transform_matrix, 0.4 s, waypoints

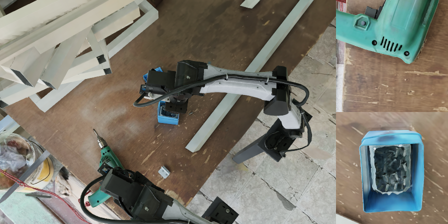R 358 3 173, 11 4 -99, 52 -86 3, 9. L 289 299 198, 35 9 -93, 8 -100 -6, 44. Camera 182 244 1135, 17 -21 -96, -76 -65 0
right matrix: 0.849 0.516 0.114 0.358 0.516 -0.856 0.036 0.003 0.116 0.028 -0.993 0.173; gripper: 0.009
left matrix: 0.935 0.078 0.347 0.289 0.051 -0.995 0.085 0.299 0.352 -0.062 -0.934 0.198; gripper: 0.044

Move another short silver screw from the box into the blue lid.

right matrix: 0.841 0.535 0.080 0.360 0.537 -0.843 -0.008 0.005 0.064 0.050 -0.997 0.148
left matrix: 0.935 0.078 0.346 0.289 0.051 -0.995 0.086 0.299 0.351 -0.062 -0.934 0.198
